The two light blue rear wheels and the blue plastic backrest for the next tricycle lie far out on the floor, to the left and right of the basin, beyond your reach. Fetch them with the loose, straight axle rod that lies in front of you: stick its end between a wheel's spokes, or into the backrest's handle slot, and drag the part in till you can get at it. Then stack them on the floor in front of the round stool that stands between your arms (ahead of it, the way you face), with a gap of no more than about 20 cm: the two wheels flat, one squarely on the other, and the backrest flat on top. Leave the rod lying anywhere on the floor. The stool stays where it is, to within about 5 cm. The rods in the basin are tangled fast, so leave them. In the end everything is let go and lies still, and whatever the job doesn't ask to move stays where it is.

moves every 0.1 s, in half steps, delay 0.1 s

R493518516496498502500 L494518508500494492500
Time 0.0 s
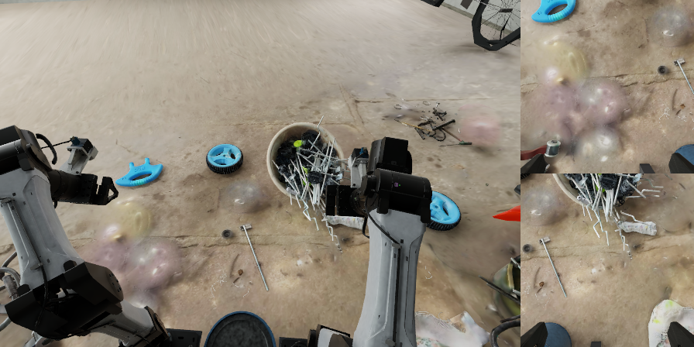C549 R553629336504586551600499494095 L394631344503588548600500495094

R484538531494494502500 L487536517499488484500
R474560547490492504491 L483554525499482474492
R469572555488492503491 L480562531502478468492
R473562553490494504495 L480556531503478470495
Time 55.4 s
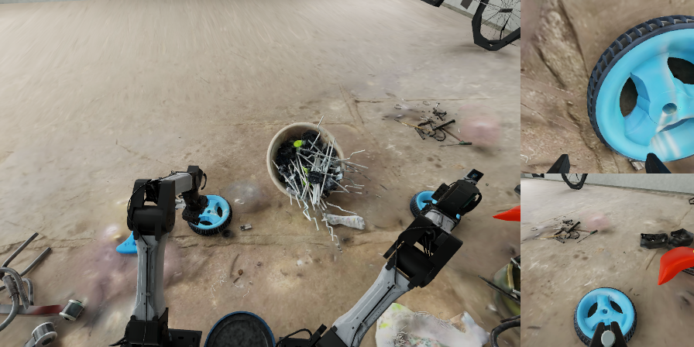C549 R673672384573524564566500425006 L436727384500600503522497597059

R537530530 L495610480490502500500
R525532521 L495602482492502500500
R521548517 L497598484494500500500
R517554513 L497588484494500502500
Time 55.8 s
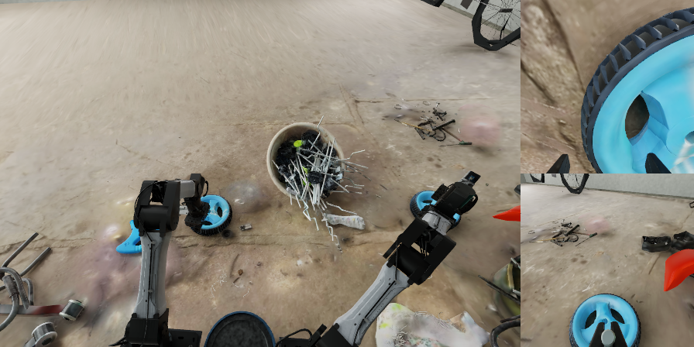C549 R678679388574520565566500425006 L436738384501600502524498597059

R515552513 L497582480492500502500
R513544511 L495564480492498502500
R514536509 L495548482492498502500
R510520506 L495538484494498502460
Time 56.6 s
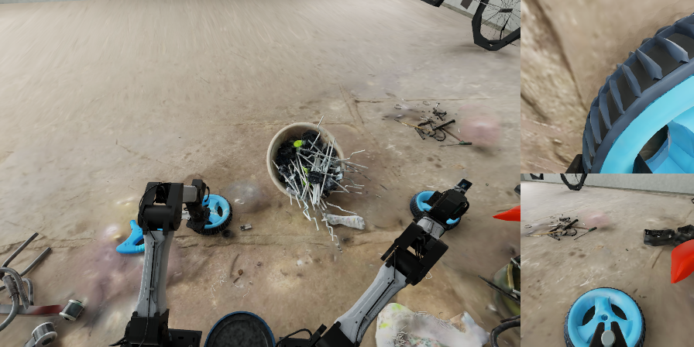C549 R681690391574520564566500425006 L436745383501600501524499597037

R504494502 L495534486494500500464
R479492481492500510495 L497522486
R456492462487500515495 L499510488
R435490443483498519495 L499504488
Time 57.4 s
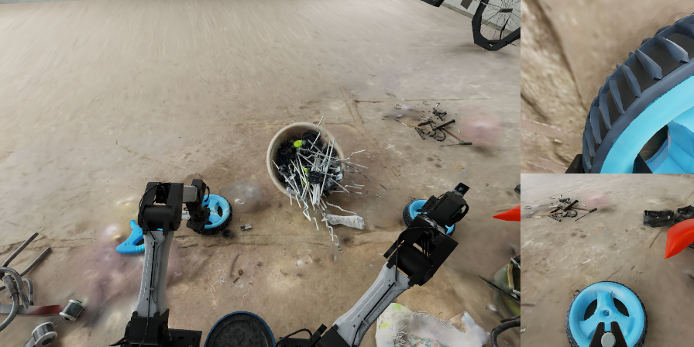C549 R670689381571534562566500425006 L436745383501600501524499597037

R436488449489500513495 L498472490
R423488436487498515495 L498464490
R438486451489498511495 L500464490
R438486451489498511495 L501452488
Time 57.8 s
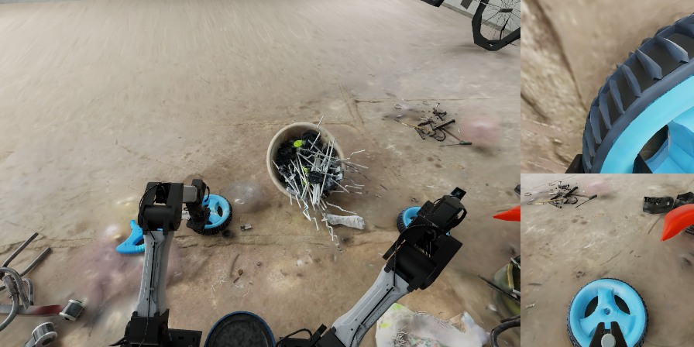C549 R661689373569540560566500425006 L436745383501600501524499597037

R435488447491498512495 L501442488
R421490436489498513495 L501432488
R436490451491498512495 L500432492
R436492451492498510495 L500426500
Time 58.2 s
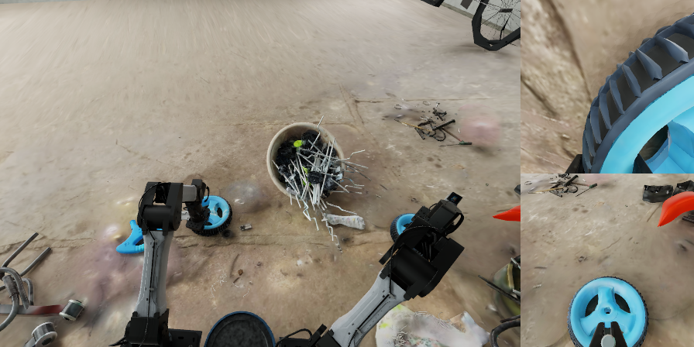C549 R652687366567546559566500425006 L436744381501600498524502597037

R431494447492498510495 L500420508
R417496436491498512495 L499412514508500500490
R434496449494498510495 L501418516508500500490
R434498449494498508495 L503422514510502500490
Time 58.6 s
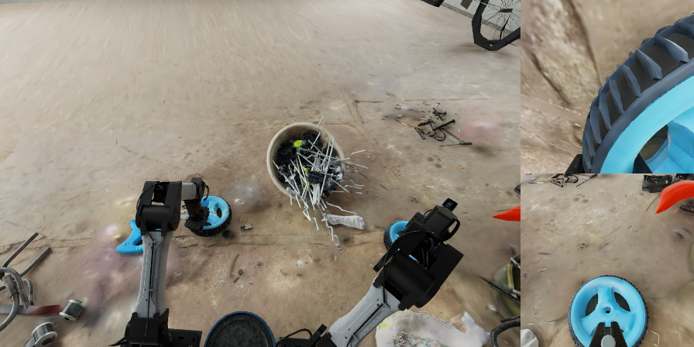C549 R643687358565549557566500425006 L436740379500600495524505597037

R431500447494498508495 L508428508508502500490
R415502436492498510495 L510428502508504500490
R432502449494498510495 L512430507508504500490
R433504447494498508495 L518432503508506500490
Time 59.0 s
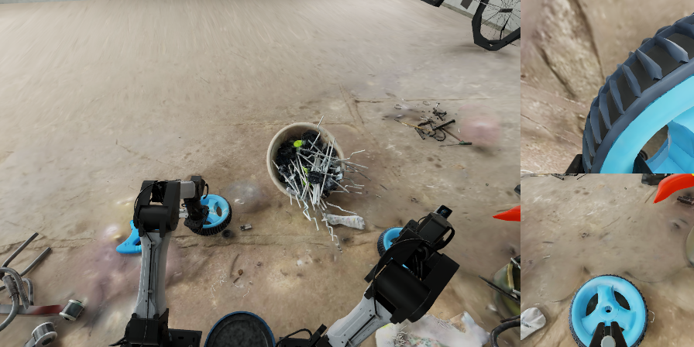C549 R635686350564552557566500425006 L436737378500600495524505597037

R431508443494498508495 L522432499510506500490
R429510444494498508495 L522436497508506500490
R440510455494498508495 L526434497510508500490
R452510466496498508495 L530432499512510499490
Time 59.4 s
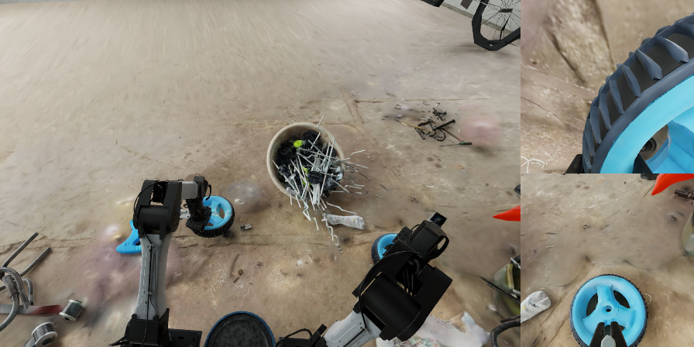C549 R627685343564553556566500425006 L440734375500600494527506596037

R458506468496498506495 L535434488512512499490
R459502470 L537440486512512499490
R456478466502498498495 L539446486512514499490
R452456464506498494495 L539452486514514499490
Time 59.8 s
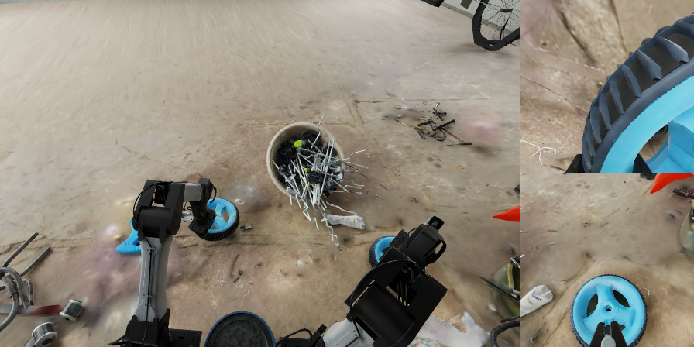C549 R623683340564552556566500425006 L445732370500600493533506594037

R445438475500494496495 L535454488514512499490
R442428493494490500495 L530452491514510499490
R444434505490486504495 L526452501514508499490
R437448521477480513495 L526454497514510497490
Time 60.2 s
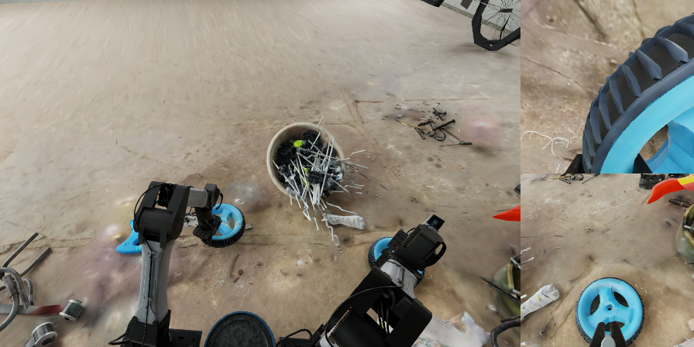C549 R617673337564550558568499426006 L450731363499600493539507592037

R433462527467478518495 L529456487514512497490
R421486528459474524495 L531456477512512497490
R413510520453474526495 L533458476512514497490
R410536506449474528495 L533458480514514497490
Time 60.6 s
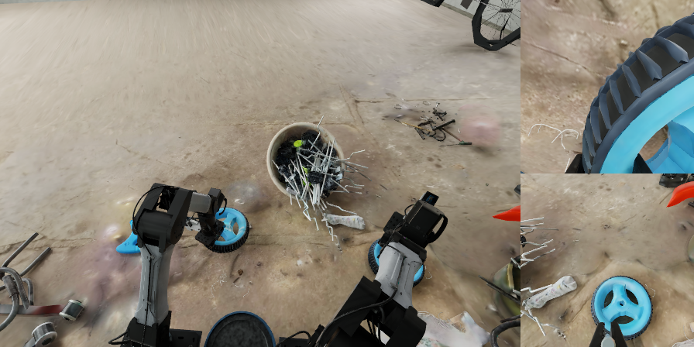C549 R609662345555558560576496435006 L453731357499600493544507589037

R408552498445474527495 L531460479514514497490
R406558489443472525495 L529462477512512497490
R407552485445470521495 L527464477512512497490
R407552479445470519495 L525464475512512497490
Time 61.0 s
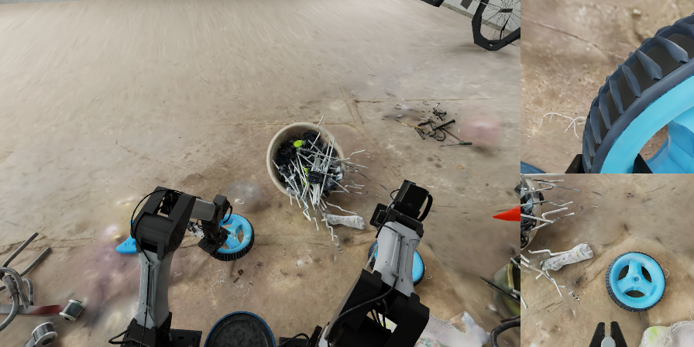C549 R597666349539576552585492448006 L457730350499600494551506586037

R407552475445470517495 L525466473512512497490
R407556467445470517495 L523470473512512497490
R410560462445470515495 L521476475512512495490
R412564454445470515495 L517482475512512495490
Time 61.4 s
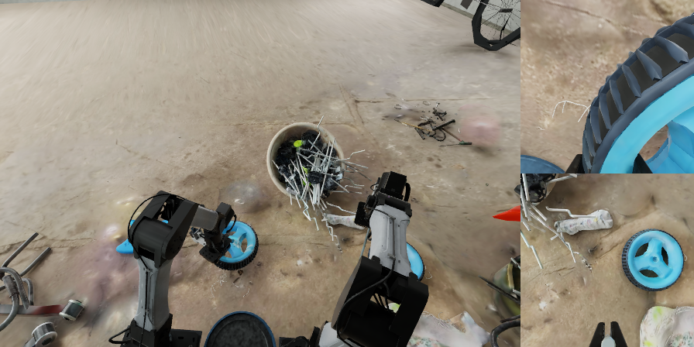C549 R584672351526588539592489463006 L460730341498600494556506582037

R412564450445468513495 L517484475512512495490
R415566444445468511495 L519486475512512495490
R419566440443468511495 L521488479512512495490
R443546445456476508495 L518484495512508495490
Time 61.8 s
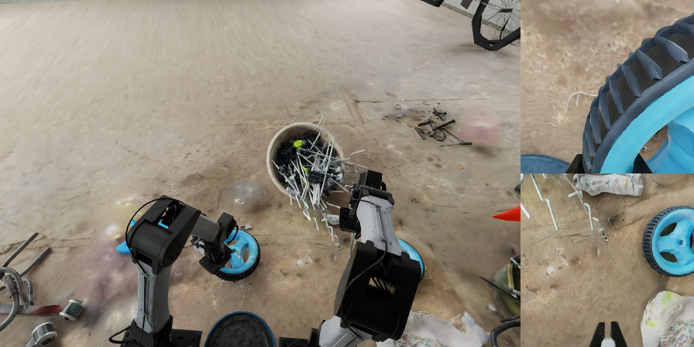C549 R572682349516596522597488481006 L461732333498600494561506579037

R447548441456478506495 L514488505512506495490
R445552437456476506495 L513492511512504495490
R449546441460478506495 L511490511512504495490
R447558431454476506495 L512496507510504496490
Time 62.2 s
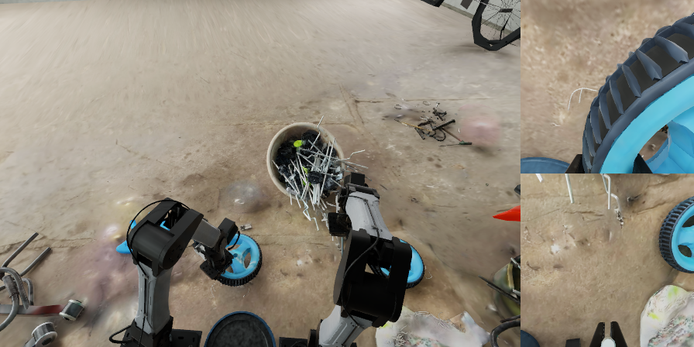C549 R565688347513599510599488493006 L462733331498600495564505577037

R446566421450476506495 L510502502508504496490
R450562419452478506495 L508502502506504496490
R450570413448476505495 L506506500506502498490
R454570412448476503495 L504512498
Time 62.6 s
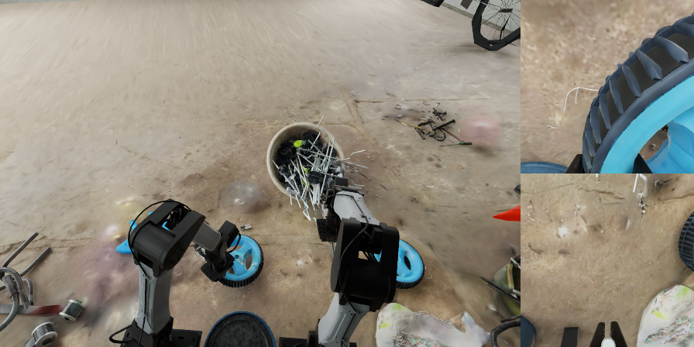C549 R558697345511599499599489505006 L463735330499600498565502576037

R458566414450476504495 L504512498
R458572412450476504495 L504514502
R462572414450474502495 L504512506
R464572414452474502495 L504512508
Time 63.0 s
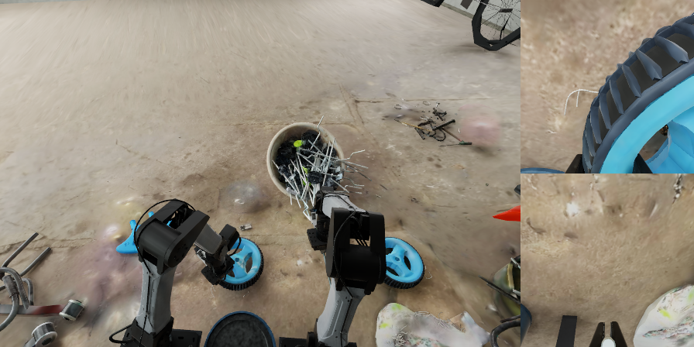C549 R553708340510598486598492517006 L463738329499600497566502575037

R466574412452476502495 L504512508
R470574412454478500495 L504514506
R474576415454478500495 L502514506
R482548421460482498495 L502508506
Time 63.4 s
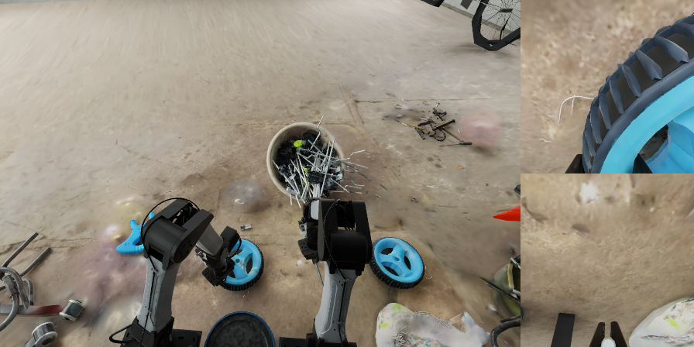C549 R547722337512596474596495527006 L463742329500600498566502575037

R490548425464486498495 L502506506
R495552430468490498495 L504508506
R495558430468490498495 L502510506
R495562430470492499495 L502510504
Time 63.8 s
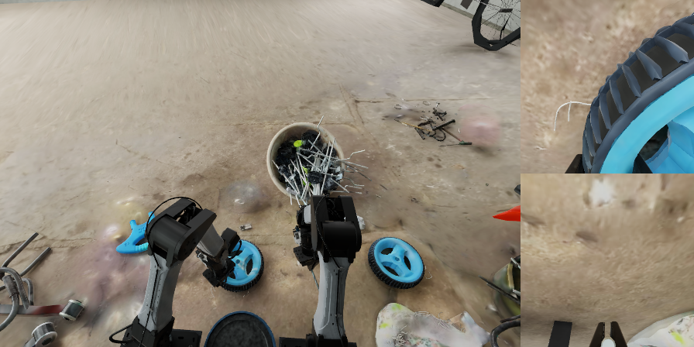C549 R546733335513594469595497532006 L464744329500600498566501575037

R497554436474492499495 L502510504
R499546440476494499495 L500512502
R497540442478494499495 L500510502
R496526450480496501495 L498510498
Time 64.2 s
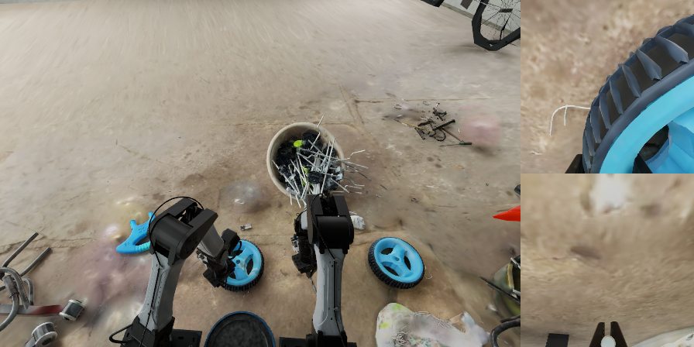C549 R546743332515593465594497533006 L464745329500600499566500575037

R494522458482496501495 L498514498
R494520460484496503495 L498516498
R494520458484496503495 L498518498
R494518458484496503495 L498520498
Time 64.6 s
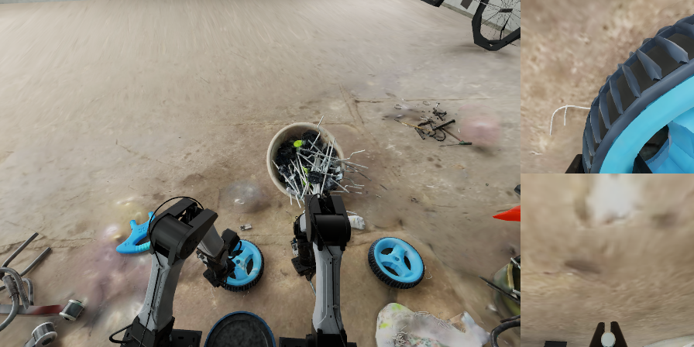C549 R546747331516592464594497534006 L464745329500600499566500575037

R492518458484496503495 L498522498
R492518458484496503495 L498524498
R492516456484496503495 L498526498
R492512456484496503495 L498526498
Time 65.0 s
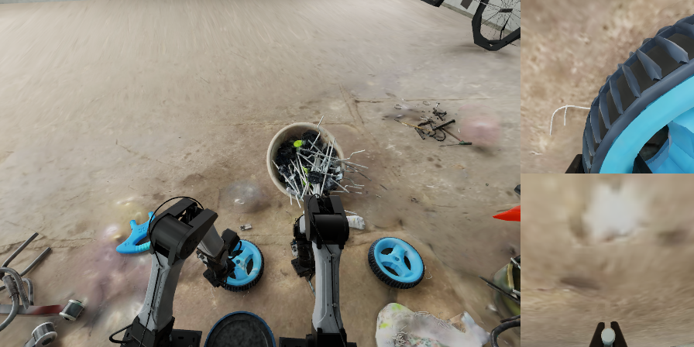C549 R546750332516592465594497534006 L464745329500600499566500575037

R492506456482496503495 L498526498
R492500454482496503495 L498526500
R492498454482496503495 L498526500
R492496454482496503495 L498526500
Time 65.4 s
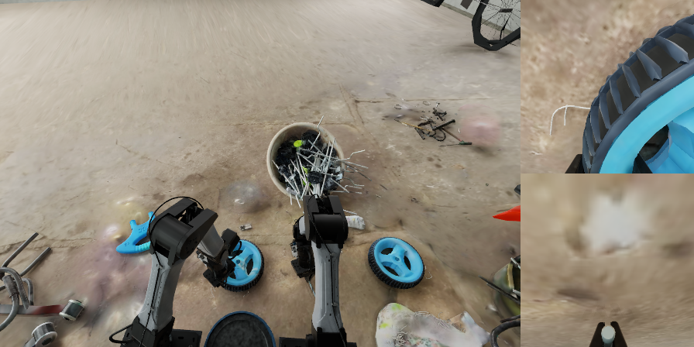C549 R546752332516592465594497534006 L464745329500600499566500575037

R492496454482496503495 L498526498
R494496456482496503495 L498526498
R494494458484498501495 L498526498
R498492462486500501495 L498526498
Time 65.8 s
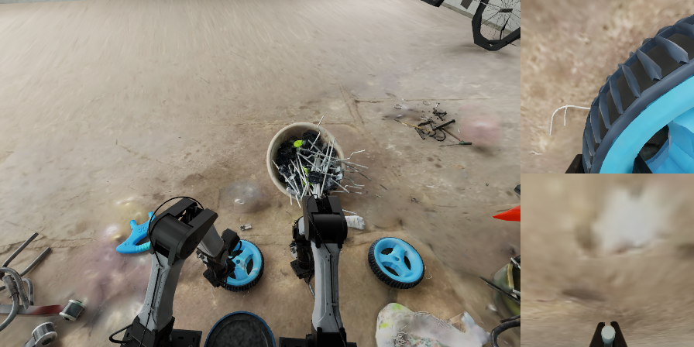C549 R545752330515592464594498535006 L464745329500600499566500575037

R499490470488500499495 L498526500
R501490480490500500495 L498526498
R503492486492500500495 L498526498
R502494492 L498526500
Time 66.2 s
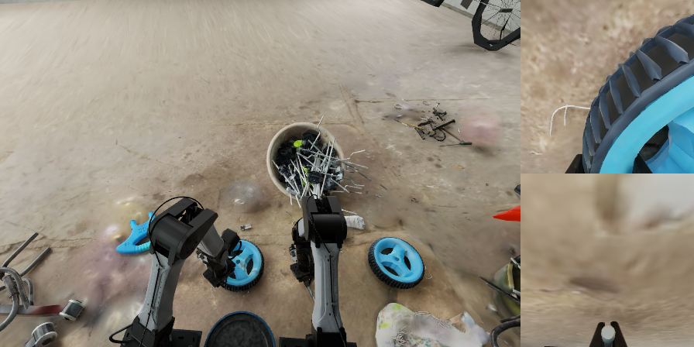C549 R545752327515590460594500535006 L464745329500600499566500575037

R502496498 L498526498
L498526498
R502498504 L498526498
R502500506 L498526498
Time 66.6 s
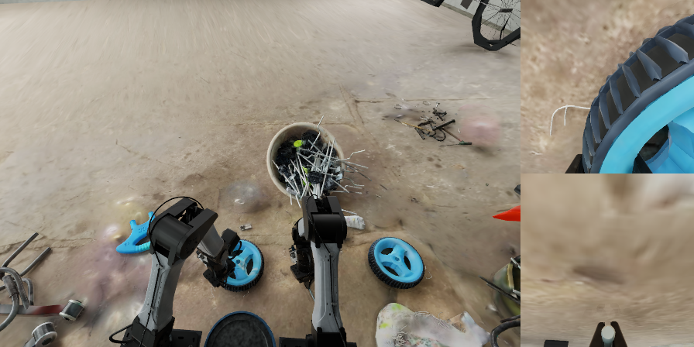C549 R545751326515590458593501536006 L464745329500600499566500575037

L498526500
L498526498
L498526498
L498526498
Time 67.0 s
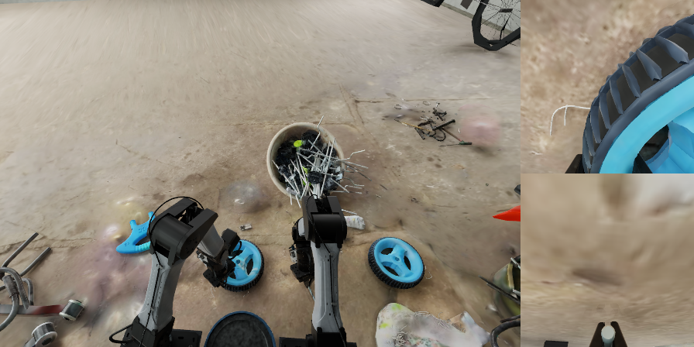C549 R545751326515590458593501536006 L464745329500600499566500575037

L498526500
R502500500500500498530 L498526498500500500526
R502500500500500498530 L498526500500500500526
R500502502502500500521 L498526498500500502523
R500504508
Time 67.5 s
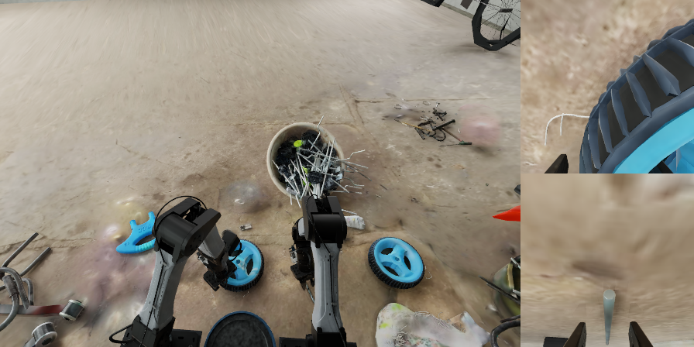C549 R545751325515589457593501536035 L463749329500600499566501575061

R500504508 L504492508
R500504508 L502492504
R498474508 L500474502
R498444506 L500456500
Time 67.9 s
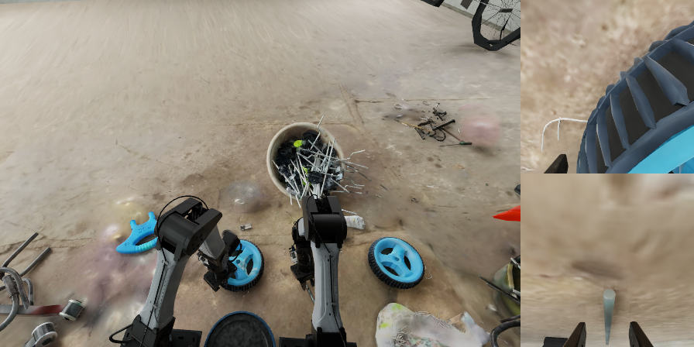C549 R545751325515589457593501536035 L464749329500600499566500575061

R502414510506504500500 L498446502
R505396518508508498500 L496448500
R507392516506512498500 L490456492494498504500
R506422500500510498500 L487470485494498504500
